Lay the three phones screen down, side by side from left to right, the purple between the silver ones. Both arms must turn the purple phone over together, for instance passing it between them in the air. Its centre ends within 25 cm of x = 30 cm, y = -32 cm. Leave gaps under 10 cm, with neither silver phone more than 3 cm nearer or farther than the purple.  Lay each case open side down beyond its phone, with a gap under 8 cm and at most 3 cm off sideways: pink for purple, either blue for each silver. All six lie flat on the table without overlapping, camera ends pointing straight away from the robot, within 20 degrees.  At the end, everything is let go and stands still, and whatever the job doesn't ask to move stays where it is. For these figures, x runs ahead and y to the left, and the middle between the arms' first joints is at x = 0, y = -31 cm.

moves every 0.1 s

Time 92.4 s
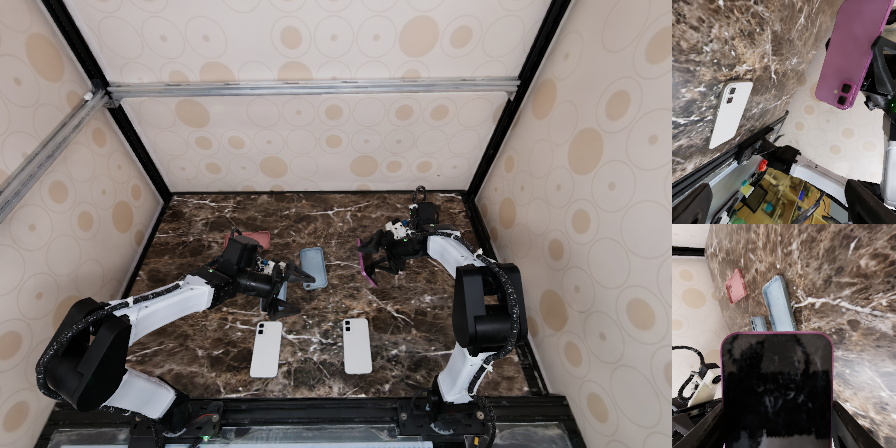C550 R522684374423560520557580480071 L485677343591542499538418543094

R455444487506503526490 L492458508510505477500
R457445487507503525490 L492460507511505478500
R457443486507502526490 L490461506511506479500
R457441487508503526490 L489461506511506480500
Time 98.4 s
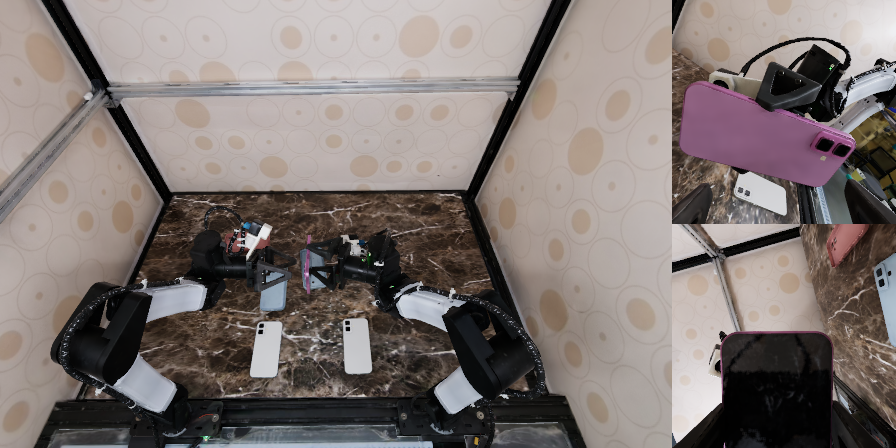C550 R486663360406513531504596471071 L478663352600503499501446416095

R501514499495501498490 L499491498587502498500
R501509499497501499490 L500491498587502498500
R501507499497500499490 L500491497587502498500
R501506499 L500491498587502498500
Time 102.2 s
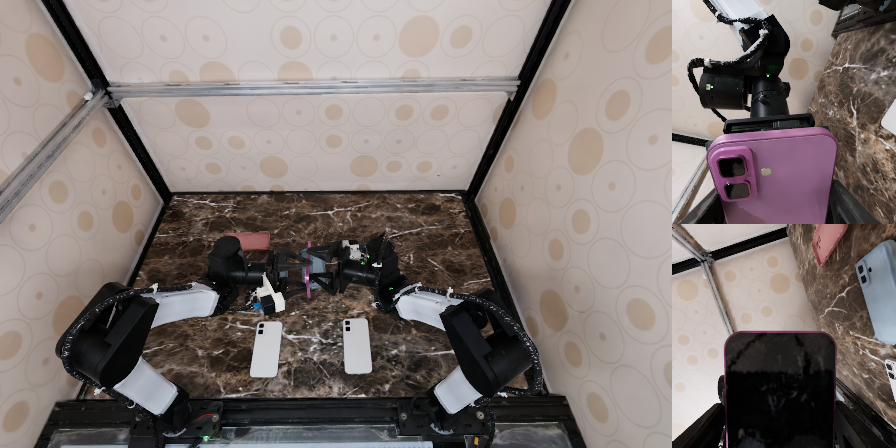C550 R486666359406516530505594467085 L488665350600506502494595469072

R500497502501501501517
L500498499
L500497499
R500502501 L500497499
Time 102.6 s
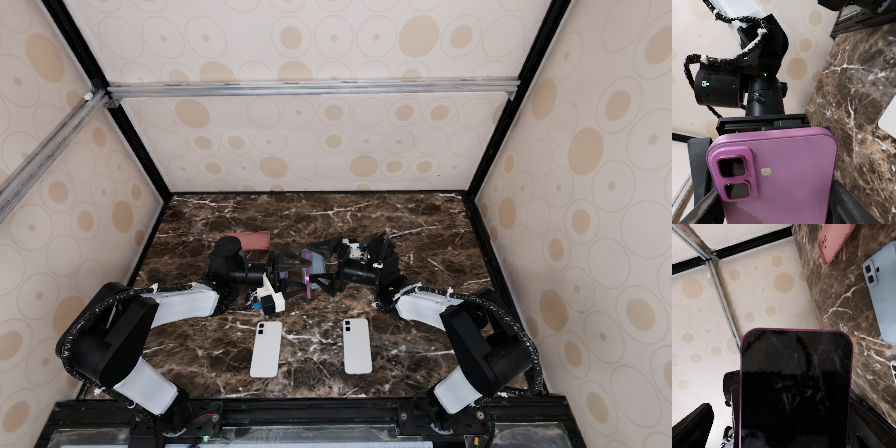C550 R486665359406514530504595468094 L488666350600507502494595468072

R506502500 L494497501
R511502500 L487497502
R521501498 L479497504
R529501497 L472498505
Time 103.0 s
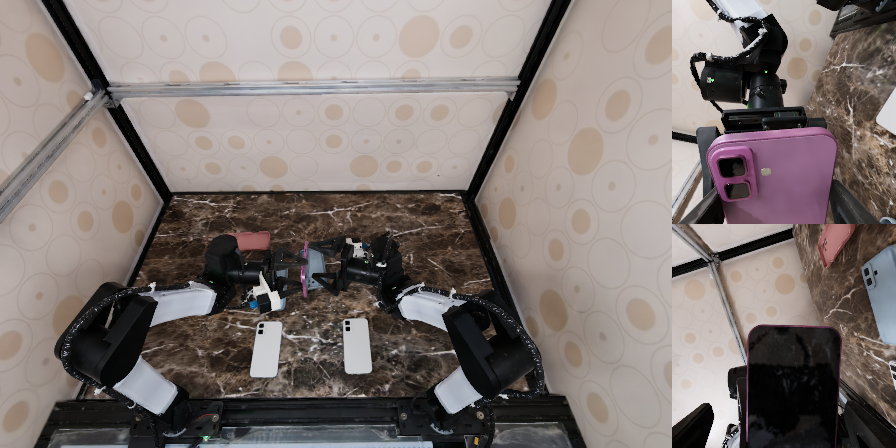C550 R489664360406513531503595468094 L484666352600507502494595469072

R538500499500503498500 L479498501484500499490
R541502501499505498500 L488497496466500499490
R538505501498506497500 L496495494459501499490
R533507501497506497500 L498493495446500499490
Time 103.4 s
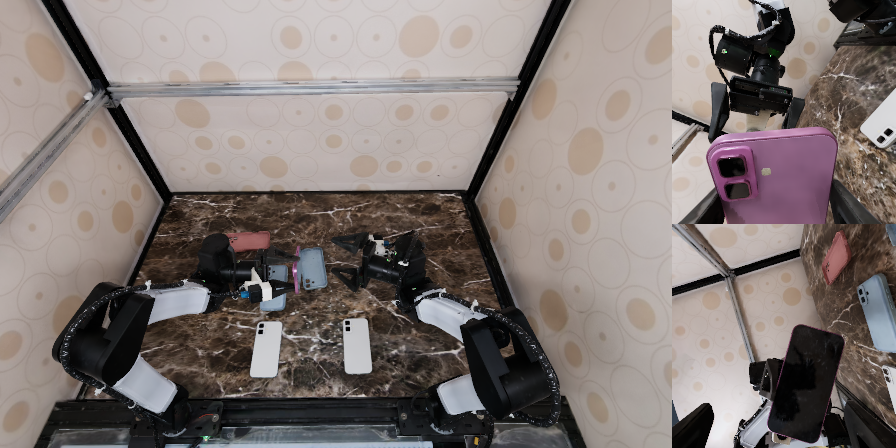C550 R502661362408512539500595470094 L480667352600507502495582443072

R530508501497505497500 L499493495435499499490
R521509499497503497500 L499493496426498500490
R511510497497501497500 L499493497422497500490
R503510495497499498500 L499495496440495501490
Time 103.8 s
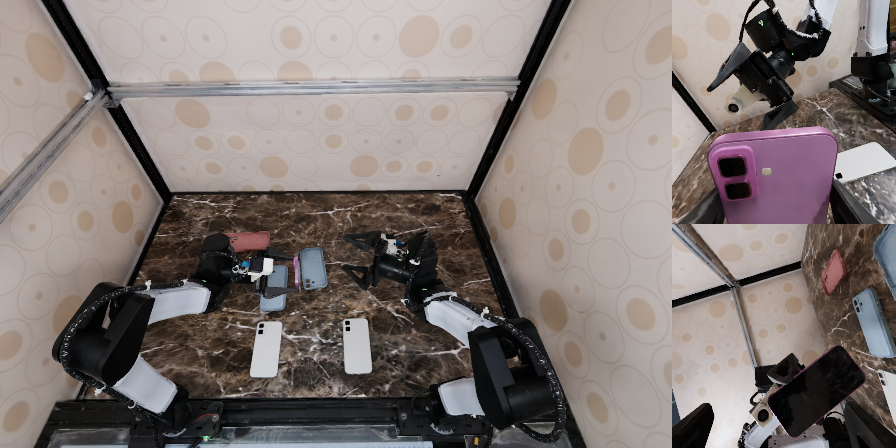C550 R508661363410512542499595470094 L480668351600508500498528404072

R502511495497499498500 L499496495460494502490
R502510496497500498500 L500499493475489506490
R502510497497500498500 L501504491481486510490
R502509497497500498500 L501509491483484513490
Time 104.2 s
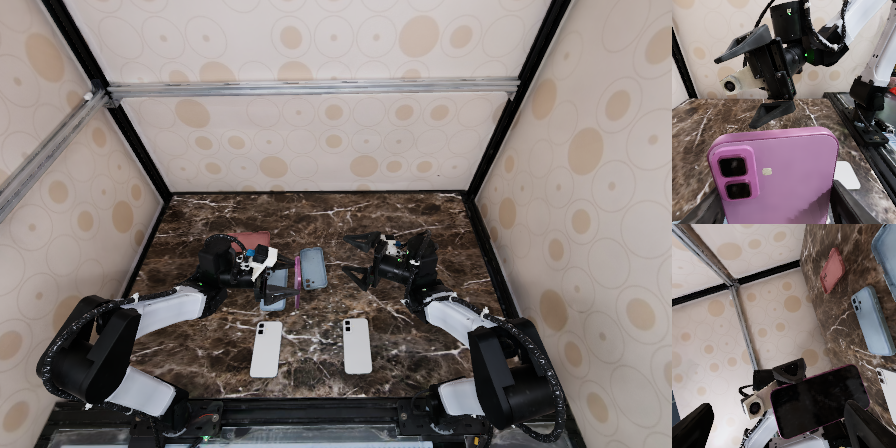C550 R508661363410513542499595470094 L481668348599515506506500400072

R502509497497500498500 L500514494484482515490
R502509497497500498500 L499519496483480516490
R502509497497500498500 L498521496483480516490
R502509497497500498500 L497520496484479516490
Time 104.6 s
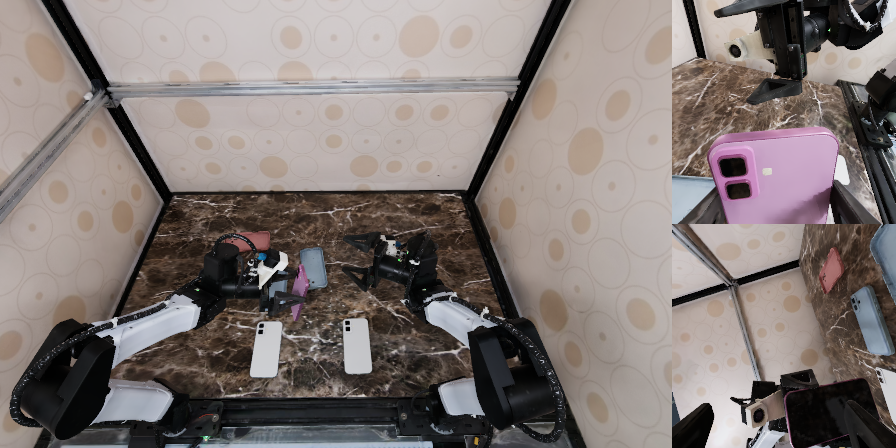C550 R508662363410513541500595469094 L482673344593532517522485404072

R502508497 L496518497485479515490
R502505498 L496516498485479515490
R501502499 L495514499486479515490
L496511500486479515490
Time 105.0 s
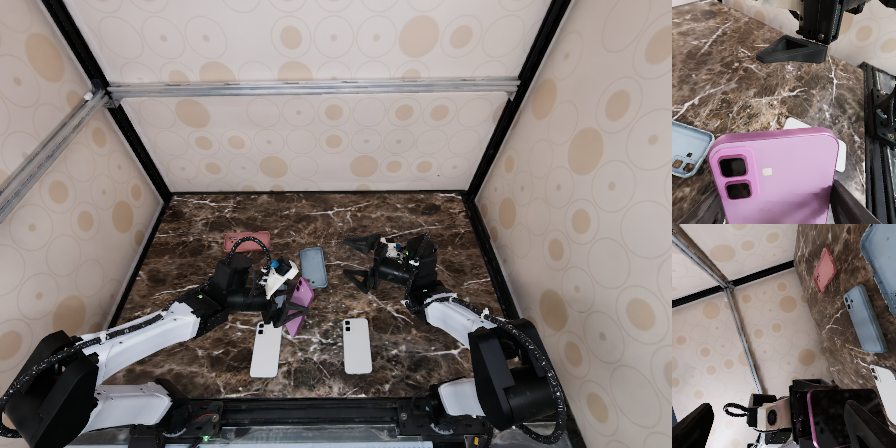C550 R508663362410515541501594467094 L482682339582553523541474412072

L497504502488479514490
L499498504490478512490
L499497505491478512490
L499499504490478512490
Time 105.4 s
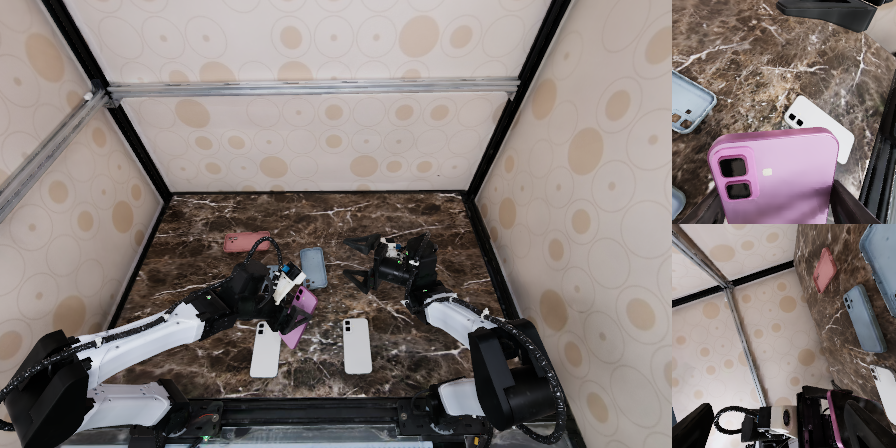C550 R508663362410515541501594467094 L482686336568569527559471424072

L499501504490478512490
L499505503489478513490
L498508501488477514490
L497508501488477514490
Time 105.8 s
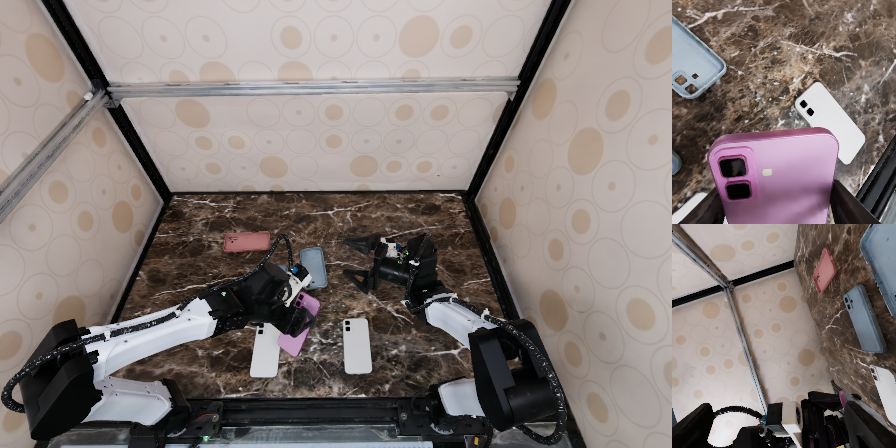C550 R508663362410515541501594467094 L483689334551582527575473439072

L497507501488477514490
L497507500488478514490
L497508498487478514490
L496509496487478514490
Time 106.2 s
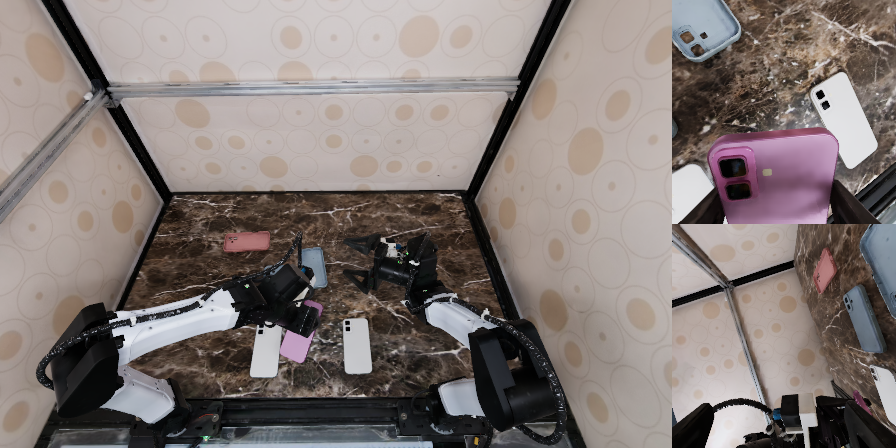C550 R508663362410515541501594467094 L485693332534591521587477457072

L495510495487478515490
L494510494487479516490
L494510493487479516490
L493511492487479517490
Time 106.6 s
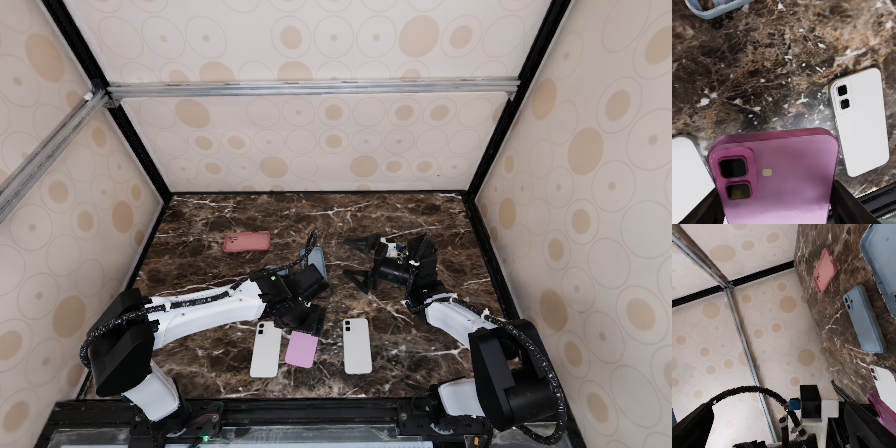C550 R508663362410515541501594467094 L486697330518598512596485476072

L491511490486479517490
L490515489486480518490
L490517488485480518490
L489524488488484515490
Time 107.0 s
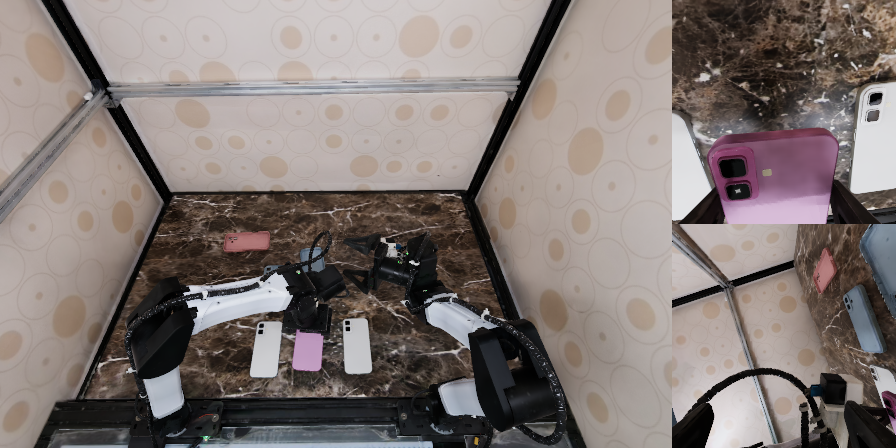C550 R508663362410515541501594467094 L488702329504600502600497494072

L490526489491488512490
L488519490494492508490
L490518492496495506490
L491518493497497505490
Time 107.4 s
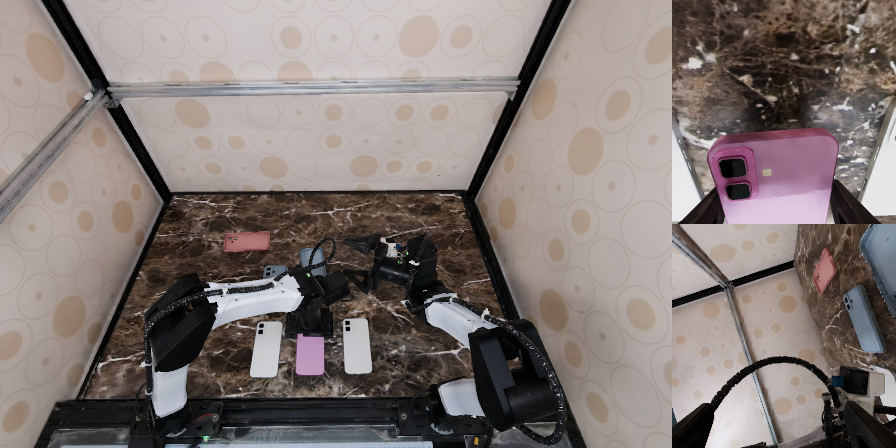C550 R508663362410515541501594467094 L488708328499600497600501501072

L490521494497498505490
L490519494497498505490
L490515494498498504490
L491513495498498504490
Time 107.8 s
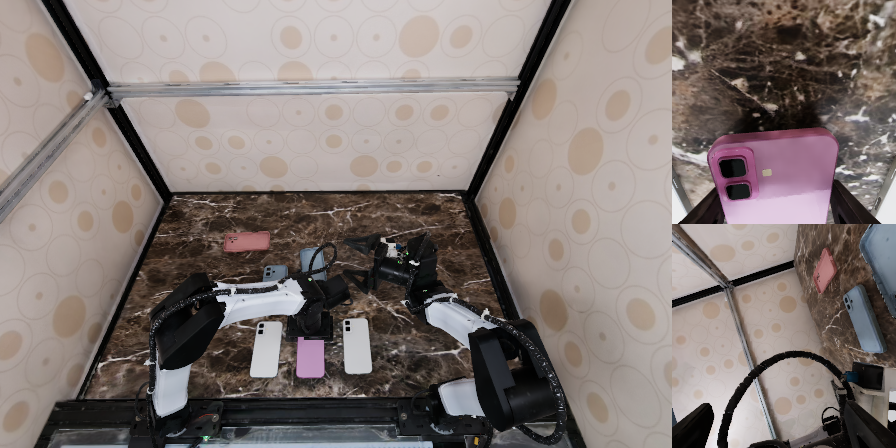C550 R508663362410515541501594467094 L487713327499600497600501502072

L491510495498498504490
L491511495498499505490
L490511494498499505490
L489513494498499505490
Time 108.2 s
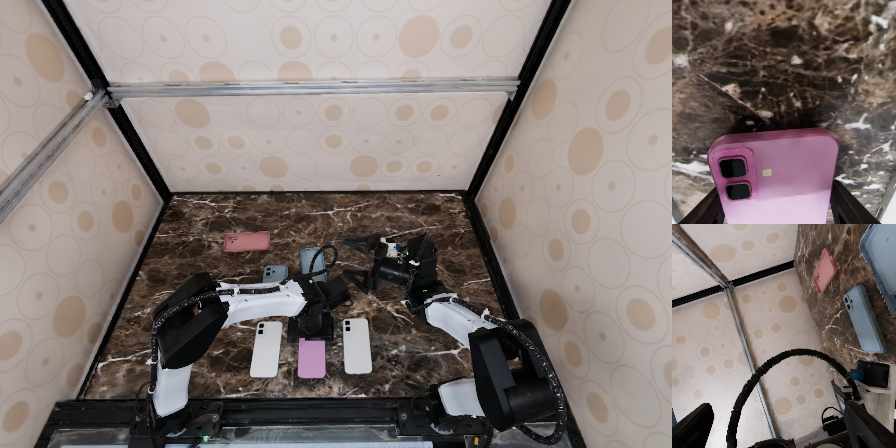C550 R508663362410515541501594467094 L488715328499600497600501502072

L488514494497499505490
L489511494498499505490
L488510494497499505490
L487509493497499506490
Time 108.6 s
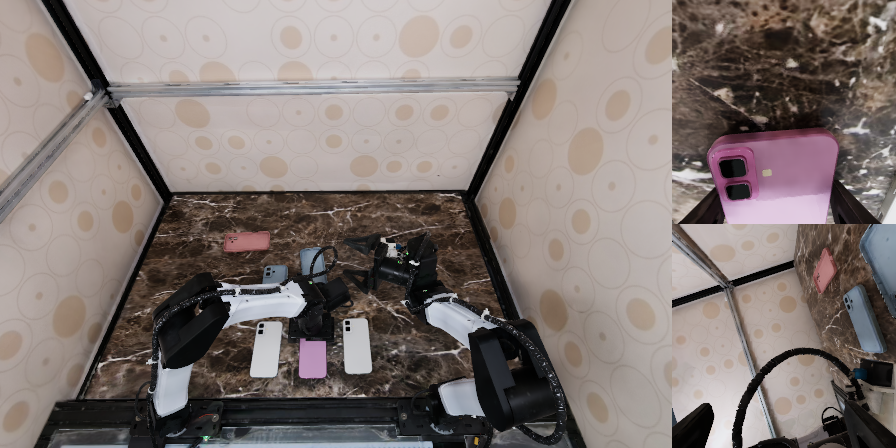C550 R508663362410515541501594467094 L489715328501600498600499502072

L486509492497499507490
L486509492497499507490
L486509492497499507490
L486509492496499507490
L486509492496499507490
L486509492496499507490
L486509492497499507490
L486509492497499507490
L486509492496499507490
L486509492497499507490
L486509492497499507490
L486509492497499507490
L486509492497499507490
L486509492497499507490
L486508493496499506490
L486508493496499506490
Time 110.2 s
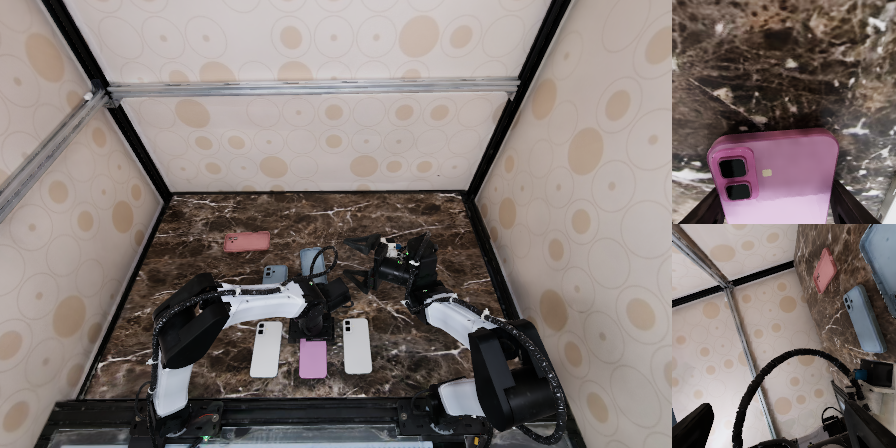C550 R508663362410515541501594467094 L489715328500600498600500502072

L486508493496499506490
L493503496498500503514
L500497499500500500505
L500496500500500500521
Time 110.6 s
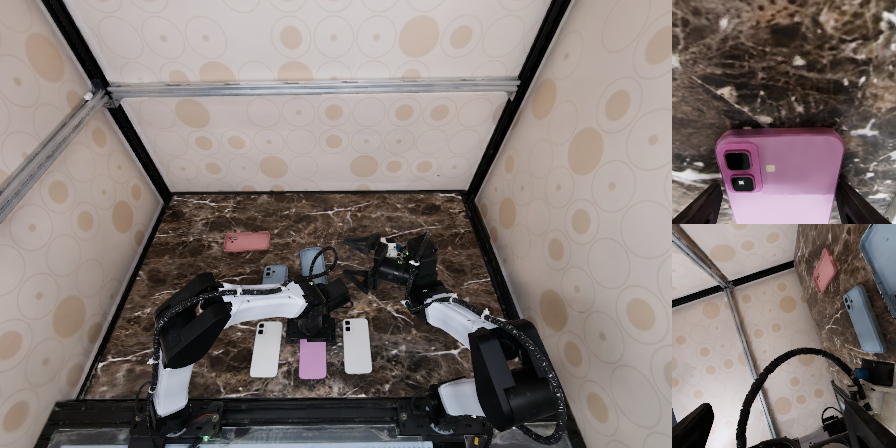C550 R508663362410515541501594467094 L488716328499600498600501502082

L502495501500500499515
L502495501501500499511
L502495501
L502495501
L502496502
R510500506500504500500 L502488502
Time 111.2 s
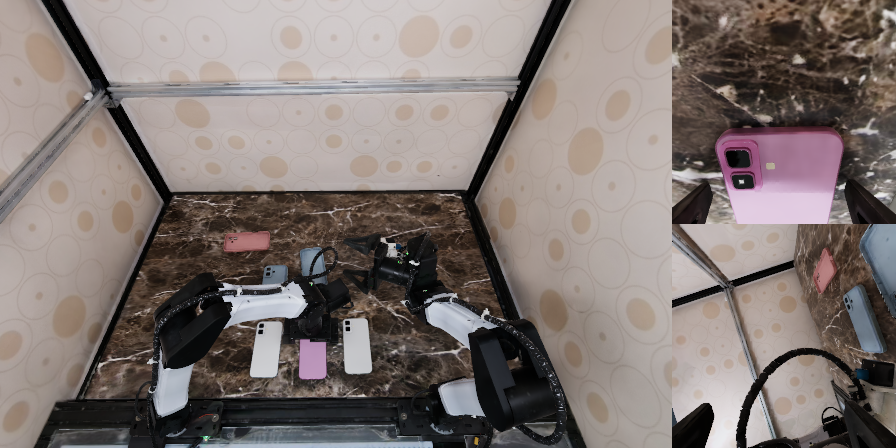C550 R509663362410515541501594467094 L488716328499600498600501502094

R520500512500507500500 L502481501
R528500517500510500500 L502468502
R530500518500510500500 L504456503
R519500511501506500500 L505448509502500496500
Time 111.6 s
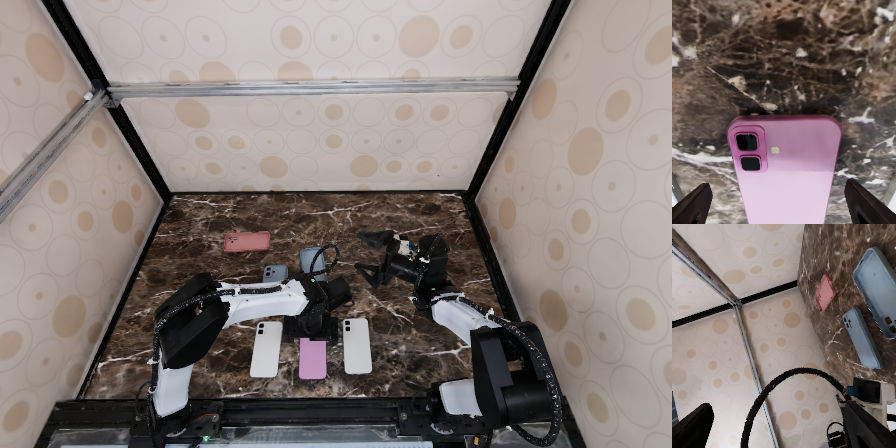C550 R517664368415515551497594467094 L488712327497600496600503502094

R508500505501503500500 L503445513503499496500
L500457525503498496500
L497469537503498497500
L494479546503497497500
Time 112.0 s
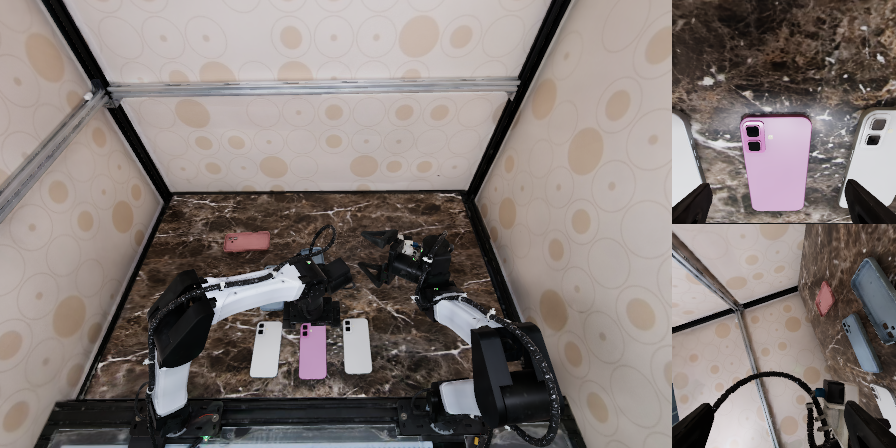C550 R519664368416515552497594467094 L489701334500600498600500505094

L495488549503498498500
L495495548502499499500
L496496548502500499500
L497493539503500498500
